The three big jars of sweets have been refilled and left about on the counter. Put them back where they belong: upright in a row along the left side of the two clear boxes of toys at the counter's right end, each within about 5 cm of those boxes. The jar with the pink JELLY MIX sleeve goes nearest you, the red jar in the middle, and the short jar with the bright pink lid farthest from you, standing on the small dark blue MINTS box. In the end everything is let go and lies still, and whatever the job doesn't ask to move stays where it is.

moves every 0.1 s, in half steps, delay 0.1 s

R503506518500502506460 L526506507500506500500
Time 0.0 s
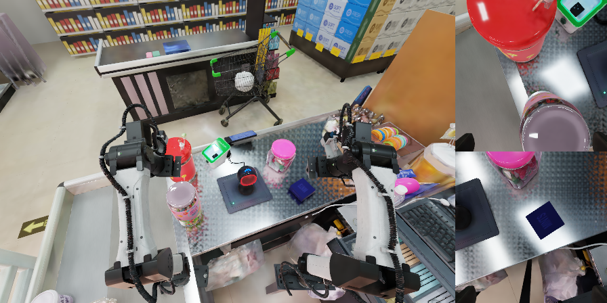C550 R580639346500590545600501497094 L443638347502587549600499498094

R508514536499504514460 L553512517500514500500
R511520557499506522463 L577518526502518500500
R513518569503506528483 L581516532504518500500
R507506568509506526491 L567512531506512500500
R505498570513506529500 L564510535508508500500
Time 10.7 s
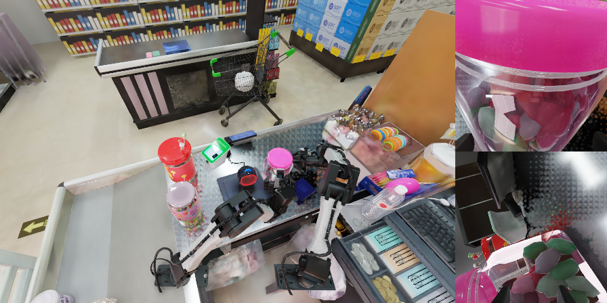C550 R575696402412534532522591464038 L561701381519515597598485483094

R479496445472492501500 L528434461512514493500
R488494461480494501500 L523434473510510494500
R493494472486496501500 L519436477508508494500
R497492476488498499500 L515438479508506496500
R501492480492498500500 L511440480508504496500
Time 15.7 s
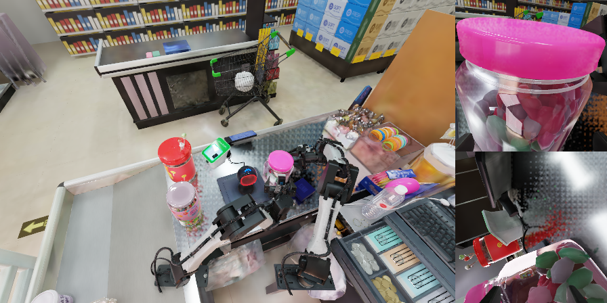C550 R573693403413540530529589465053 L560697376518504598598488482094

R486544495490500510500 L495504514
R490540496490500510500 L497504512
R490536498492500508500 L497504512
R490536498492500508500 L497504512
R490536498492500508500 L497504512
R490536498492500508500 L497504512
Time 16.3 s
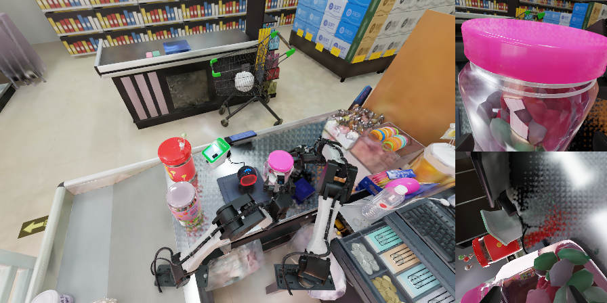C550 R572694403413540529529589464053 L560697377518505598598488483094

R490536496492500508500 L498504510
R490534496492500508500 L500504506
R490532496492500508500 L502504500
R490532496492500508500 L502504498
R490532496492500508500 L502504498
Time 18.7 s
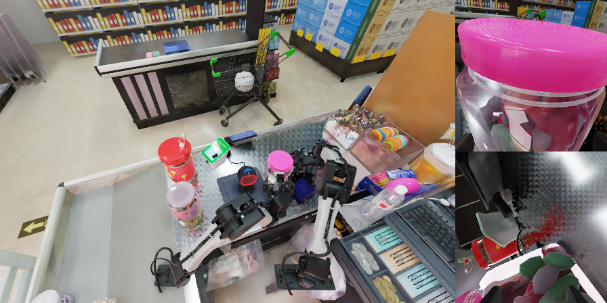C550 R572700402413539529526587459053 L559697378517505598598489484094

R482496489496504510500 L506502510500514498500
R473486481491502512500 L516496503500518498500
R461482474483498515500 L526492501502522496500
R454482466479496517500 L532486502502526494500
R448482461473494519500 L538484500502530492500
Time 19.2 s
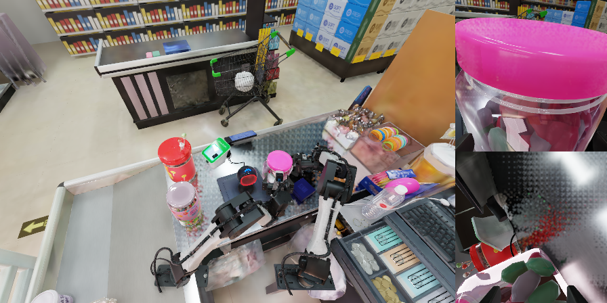C550 R572704401413539531524587458054 L558697379517505598598489484094

R448482461473494519500 L538484500502530492500
R442482457471492521500 L542480500502532492500
R438484453467492522500 L546478498504534492500
R434484449465492524500 L550474498504536490500
R428484447461490524500 L554472499504538490500
R425484442459490526500 L558470497505540488500
R423484440457490528500 L560468497505542488500
R423484440457490528500 L560468497505542488500
R423484440457490528500 L560468497505542488500
R423484440457490528500 L560468497505542488500
R423484440457490528500 L560468497505542488500
R423484440457490528500 L560468497505542488500
R423484440457490528500 L560468497505542488500
R423484440457490528500 L560468497505542488500
R423484440457490528500 L560468497505542488500
R438482453467492522500 L546476498504534490500
R454482466477494519500 L534486500502526494500
R469480477485496513500 L522494501500520496500
R479480485492498510500 L512498501500514498500
R483480487494498510500 L510500502500514500500
R490478496498498506500 L504502500500512500500
R496480500500500504500 L500504498500510500500
R498480504 L498504498500510500500
R502478506502500502500 L496504496500510500500
R506476510504500500500 L494504494500510500500
R506478508 L494500494500508500500
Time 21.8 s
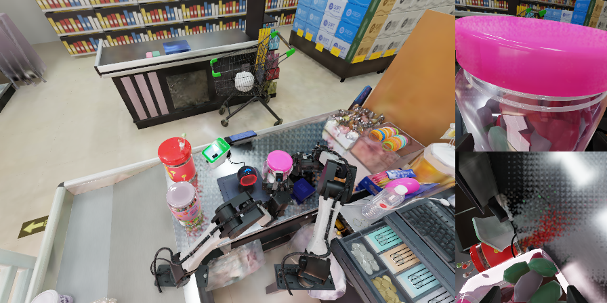C550 R572703402414539532524588459054 L558698379518506598598489483094

R502478502 L494494496502506498500
R498478496 L494490498502506498500
R496476492 L494490498502506498500
R496476494 L494490498
R496476494 L494488498
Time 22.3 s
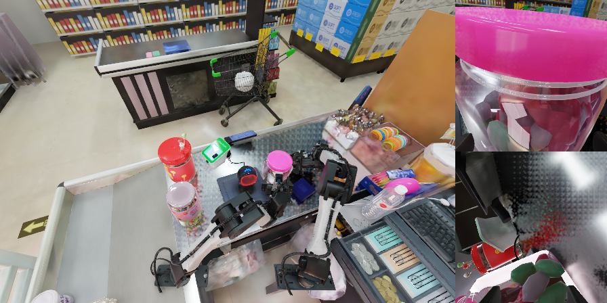C550 R572702403414539532525588460054 L559699379520507598598490481094

R496476494 L494488498
R496476494 L492488498
R496476494 L492488498
R496476494 L494488498
R496476494 L494486500
R496478496 L494486500
R498482496 L494486500
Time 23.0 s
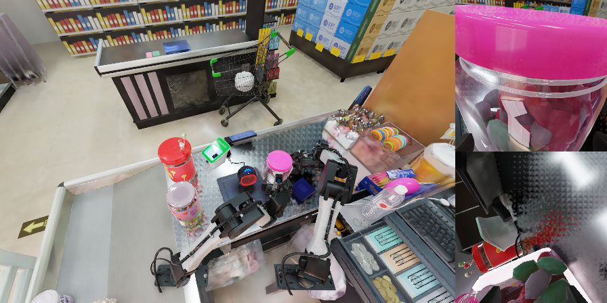C550 R572700402414539532525588459054 L559699379520507598598490481094

R498490498 L494486500
L494486500
L494484500
L498480500504502494500
L500476498504500494500
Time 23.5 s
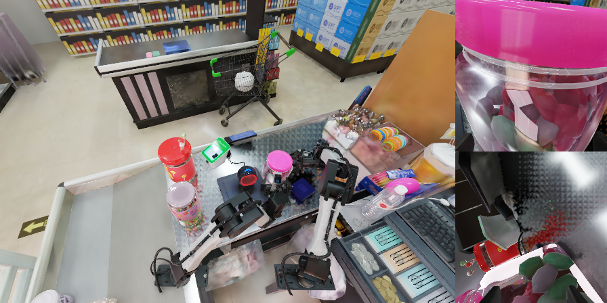C550 R572699402414539532525588459054 L557701379521508597597491480094

L502476498504500494500
L502478498
L502478498
L502478498
L502480498
L502480498
L500482498
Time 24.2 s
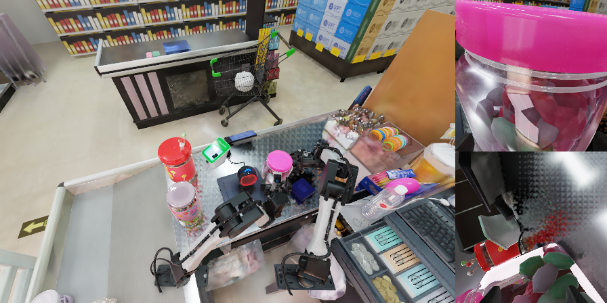C550 R572699402413539532524588459054 L558700379521507598597490480094

L500482498
L500484498
L500482498
L500484498
L500484498
R494502496 L500488502
R488502493 L500496504
R479502485494498504500 L508490504502504496500
R469504481492496506500 L516486503502510496500
R461506476486494507500 L524482501504514494500
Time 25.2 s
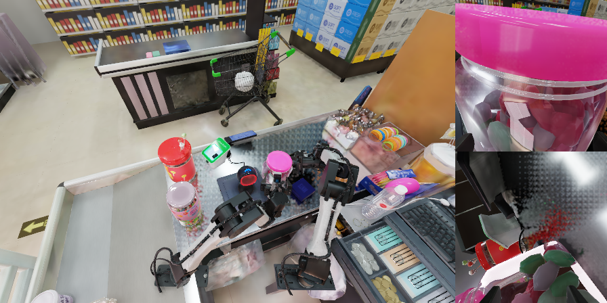C550 R571699401413538532523588458054 L558699379521506598597489480094

R453508470481494511500 L532478500504516492500
R448508465477492513500 L538474500504520492500
R448508465477492513500 L538474500504520492500
R444508461473492515500 L542472498504522490500
R440508459471492517500 L546468498506524490500
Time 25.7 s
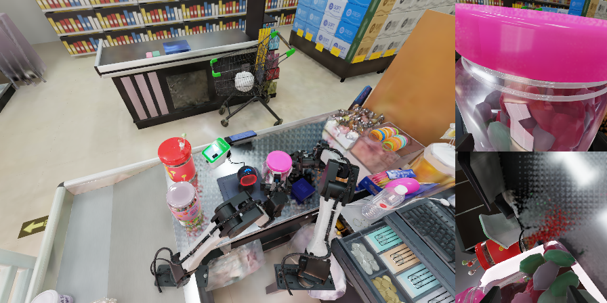C550 R571699401413538532523588458054 L557699379521506598597489480094

R434510455467490516500 L550466498506526490500
R430510451465490518500 L554464497507528488500
R426510446461488520500 L558462497507530488500
R424510446461488520500 L558460497507532488500
R424510446461488520500 L558460497507532488500
R424510446461488520500 L558460497507532488500
R424510446461488520500 L558460497507532488500
R424510446461488520500 L558460497507532488500
R424510446461488520500 L558460497507532488500
R424510446461488520500 L558460497507530488500
R424508446461488520500 L558460497507532488500
R424510446461488520500 L558460497507532488500
R424492450465488524500 L560444497511530484500
R422476456471490529500 L560428499513530481500
R422458456471490529500 L560414497515530481500
R422440456471490529500 L558398497515530481500
R424422456471490529500 L558384497515530481500
R424410456471490529500 L558374495515530483500
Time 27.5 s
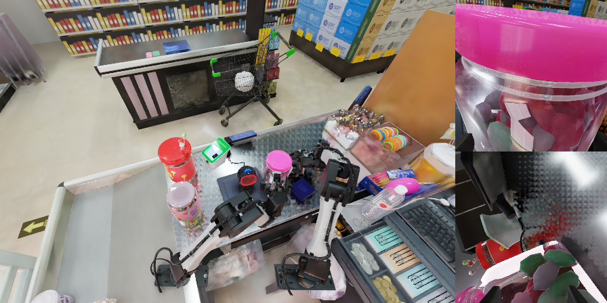C550 R571697401414538533524588459054 L557698379521505598597488480094

R430408453469490529500 L563372489513532487500
R434412449467490528500 L567380485513534489500
R434434449467490528500 L567400485510534490500
R434454449467490528500 L565420487510532490500
R434466449467492528500 L565434487508532490500
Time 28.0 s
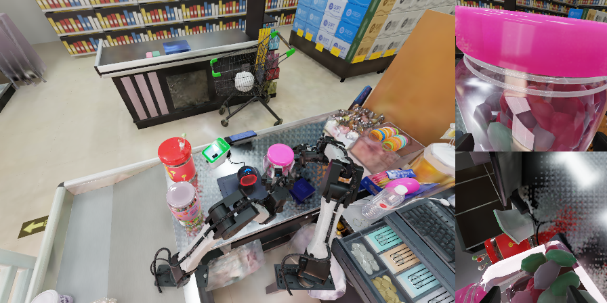C550 R571686401414538533524589460054 L557687380521502598597486480094

R434472451467492528500 L565438487508532492500
R434472451467492528500 L565438487508532492500
R434472451467490528500 L565438489508532492500
R434472451467490528500 L565438487508532490500
R434472451467492528500 L565438487508532490500
R449462442467494528500 L575430480508534492500
R463452434467496528500 L588420470508538492500
R484448421467500528500 L604416459508540492500
R498446414467504526500 L617414449510544490500
R508452410467506526500 L625420444510544490500
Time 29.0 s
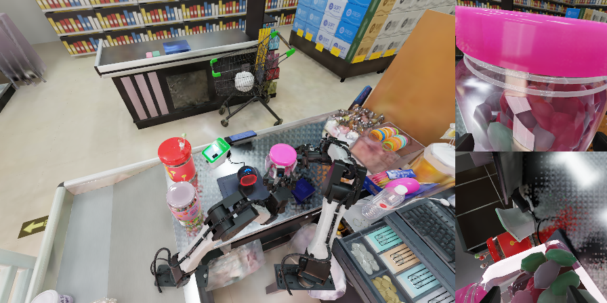C550 R575684398414538535523588459054 L560685377523503597596486477094

R510460410467506526500 L625426442508544492500
R510470410467506524500 L625436440508544494500
R510478410467506524500 L625442438506544492500
R512484410469506525500 L625448438506544492500
R510488414469504523500 L623454440506544490500
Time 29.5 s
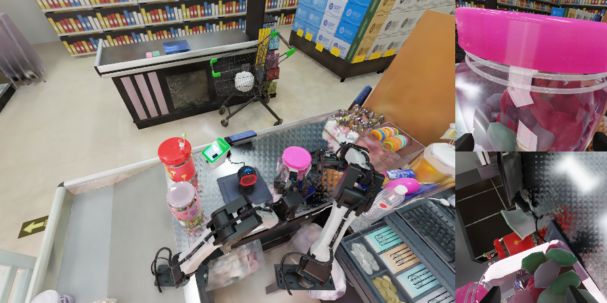C550 R589680388418538542517588455054 L572681369532502595594486469094

R491490430471500521500 L606458453508540490500
R485496435473498519500 L602466457509538488500
R479500439473496519500 L598470459509538488500
R481500437473496519500 L598470457507538488500
R477500439471494519500 L594468456507536488500
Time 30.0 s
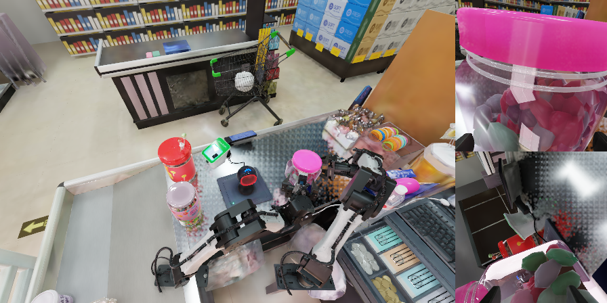C550 R598680382420537547513588454054 L580680364538503592592486463094

R471502443471494519500 L590470460507536488500
R467506446471492519500 L586474464507534488500
R462510448469492519500 L582476464507534488500
R460512448467492520500 L582476464507534488500
R460514448467492520500 L580478464507534488500
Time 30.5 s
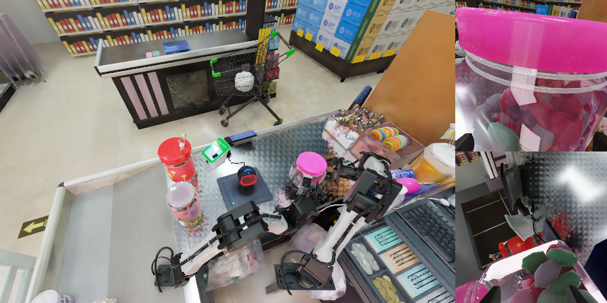C550 R602680379421536550512588455054 L584681362540503591591486460094

R463516446467492520500 L582478464507534488500
R458514448465492520500 L578476466507534488500
R454512452465490520500 L574474467507534488500
R450510456465490522500 L571472471507532488500
R450510456465490522500 L569470471507532488500
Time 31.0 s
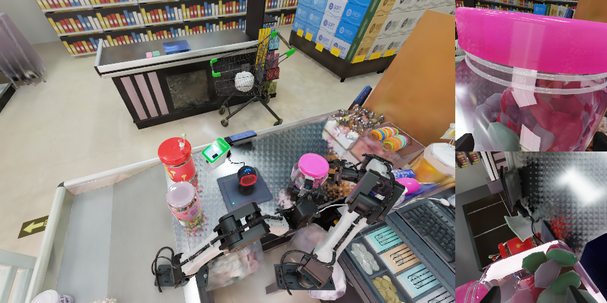C550 R604681378422536551512589456054 L586682361541503591590486459094

R450510456465490522500 L569470471507532488500
R448510455463490522500 L569470471507532488500
R448510455463490522500 L569470471507532488500
R448510455463490522500 L569470471507532488500
R448510455463490522500 L569470471507532488500
R450520454463490522500 L572474469507532488500
R454530452463490522500 L574480467507532488500
R456538448463490522500 L576484466507532488500
R456546448463488522500 L578486466507532488500
R457552446461488522500 L578488466507532488500
R457558446459488522500 L578492466507532488500
R453566446459486524500 L574498465507530488500
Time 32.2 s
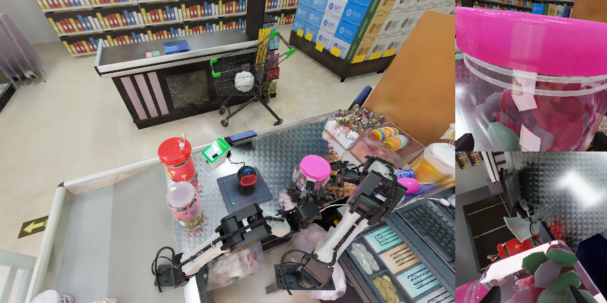C550 R606682376423536553512589457054 L588683359543503590590486458094

R450570448457486524500 L572502467507530486500
R446574449457486524500 L570502469507530486500
R444574451457486524500 L567500471507530486500
R446568453459486522500 L563498473505528488500
R448562453461486520500 L561498475504526490500
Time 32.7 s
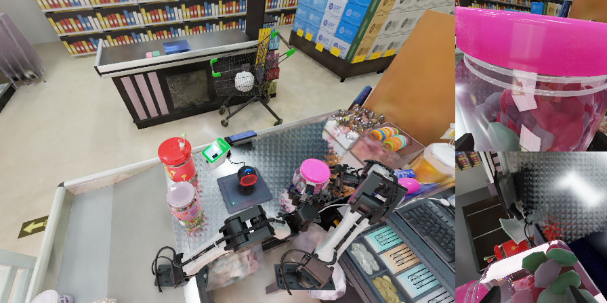C550 R607688375423536553512589457054 L589689358543503590590487458094

R450558454461486518500 L559496475502526492500
R450554454461486518500 L559492475502526492500
R452558456463486518500 L557498477502524494500
R454560456463486516500 L555504477502524494500
R458564456463486514500 L553510476500522496500
R460566456463486514500 L551514476500522498500
R458566456463486514500 L551514478500522498500
R458566456463486514500 L551514478500522498500
R458566456463486514500 L551514478500522498500
R458566456463486514500 L551514478500522498500
R458566456463486514500 L551514476500522498500
R458566456463486514500 L551514478500522498500
R460566456463486514500 L551514478500522498500
R458566456463486514500 L551514476500522498500
R458566456463486514500 L551514478500522498500
R471550469474490509500 L537512484500516500500
R483534481482494505500 L523512489500510502500
R492520494488496501500 L511510488498504504500
R504504504494498498500 L496506490498500506500
R513490519494496498500 L489504471
R518478533494494498500 L480500455
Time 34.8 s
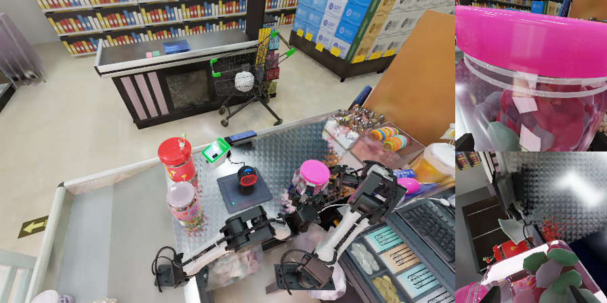C550 R608686377424537553513590458054 L588692358543504590590488458094

R516480535492490494500 L471472447498500502500
R503498524484486493500 L465440446496498496500
R492514508478488489500 L452414462494496492500
R490518496479490483500 L441410477490492492500
R491518488477492479500 L435422485486492495500
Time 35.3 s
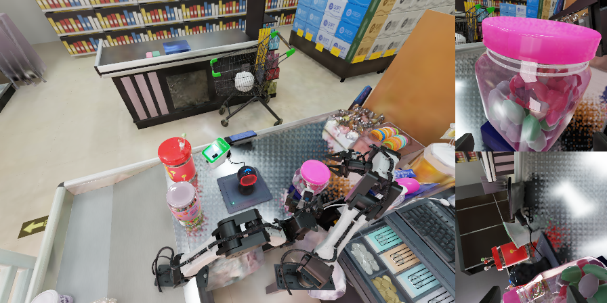C550 R611676385425541552524590464054 L583685349546506589589488455094

R499516488483494479500 L450460490486492501500
R502498492487496471500 L444480491484492507500
R504480494492496466500 L434490493482492509500
R506470498496496458500 L418486492481492511500
R508480502498498464500 L436482497486492505500
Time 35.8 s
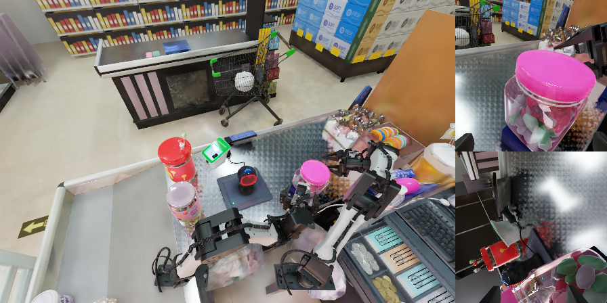C550 R609675383428551547533584458054 L572672346545511589589482457094

R512484505498500462500 L434480501484492503500
R516488507496502460500 L428492503482492505500
R516486507496502456500 L412498502480492509500
R516492509498502462500 L432496503484494505500
R516488507498506460500 L432498503482494503500
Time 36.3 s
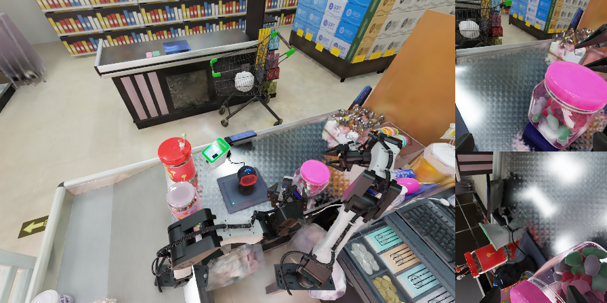C550 R607667383437563546547577457054 L558664346541516590590477463094

R518488507496508460500 L428508503478496505500
R516484507494510456500 L412512504474494507500
R518492507496508464500 L432508503480494505500
R516492507496512462500 L432510503478494505500
R516492503494514462500 L428520505476494505500
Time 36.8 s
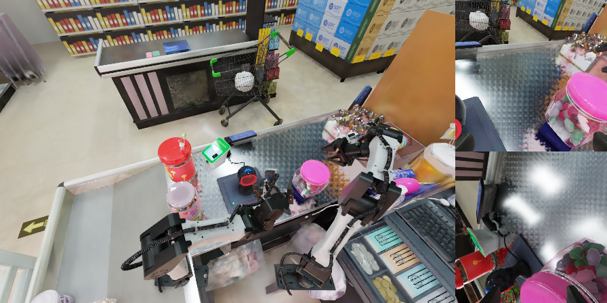C550 R605660383451574546559568455054 L544658348538522590590470469094

R512488503494518458500 L411522510472492507500
R516490507498514462500 L430518507476494505500
R514490505498518462500 L432516505474494503500
R516492503498520462500 L430522505470494503500
R510490500496524460500 L413520512468490502500
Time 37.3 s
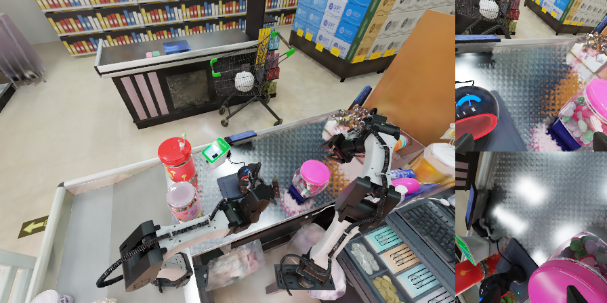C550 R601655381463581546565558450054 L531656351535531589591465477094

R516490505500520464500 L432514507474492501500
R514488503502522462500 L436508505472494499500
R514492497502524462500 L436504505470494497500
R506492492500526460500 L419494514468490494500
R514490503504522464500 L440484507476492493500
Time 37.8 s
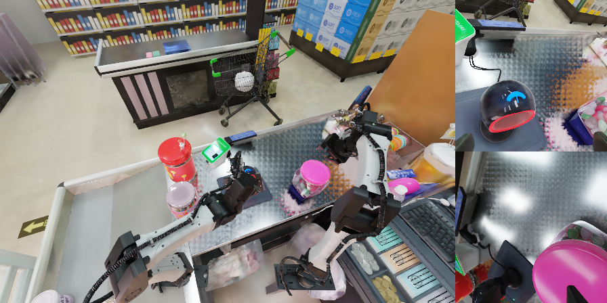C550 R594651377478586545568547444054 L516658355529544585591460489094

R514490501506524462500 L444480503474492491500
R512498495506528462500 L440484503470492491500
R503502486504530460500 L426482508466490490500
R512496497508524466500 L440484503474492493500
R516494497512526465500 L442484495472496491500
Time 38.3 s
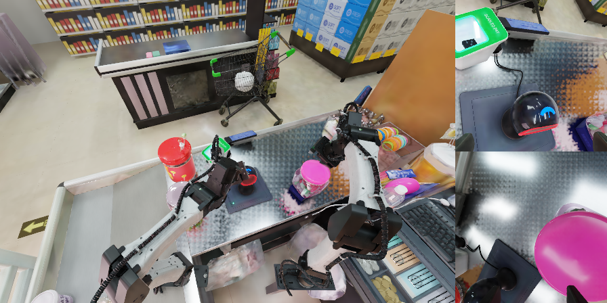C550 R586649370492589545570537438054 L501653360524553581589454504094

R516502491514528463500 L440486493471496489500
R503510482512528461500 L424478498469492484500
R510500494514524467500 L444482495475494489500
R518500499520526465500 L451488488473498487500
R520512495520526463500 L447494487469498486500
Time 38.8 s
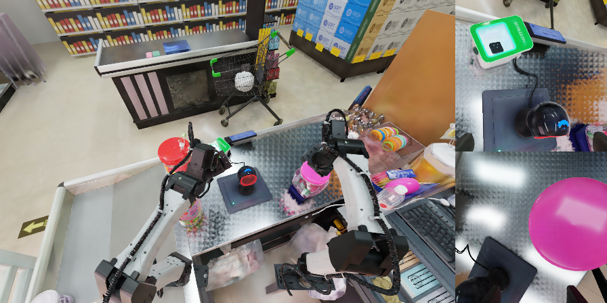C550 R579650362507588546569529434054 L487648362523561576583447517094

R507524482520526461500 L428490493467496482500
R514508497522524465500 L450498494471498487500
R520508503526524465500 L456510490469504486500
R522518505530526463500 L453516486467506486500
R512534495530524461500 L432510489465502482500
